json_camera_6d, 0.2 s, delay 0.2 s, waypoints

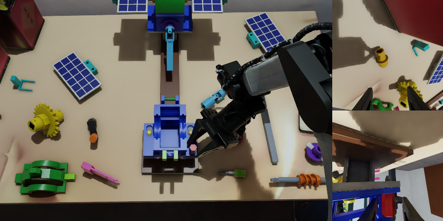R 73 91 802, -65 63 42, 50 78 -38, 36. L -501 -25 825, 19 20 96, 62 -78 4, 50. Camera 856, -1 -41 -91
{"right": {"position": [0.073, 0.091, 0.802], "rotation": [0.564, 0.039, 0.825, 0.504, 0.775, -0.380], "gripper": 0.036}, "left": {"position": [-0.501, -0.025, 0.825], "rotation": [-0.761, -0.588, 0.274, 0.620, -0.783, 0.044], "gripper": 0.050}}

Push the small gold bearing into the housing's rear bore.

{"right": {"position": [0.072, 0.090, 0.802], "rotation": [0.563, 0.035, 0.826, 0.501, 0.780, -0.374], "gripper": 0.036}, "left": {"position": [-0.524, -0.023, 0.854], "rotation": [-0.835, -0.502, 0.228, 0.532, -0.841, 0.097], "gripper": 0.049}}
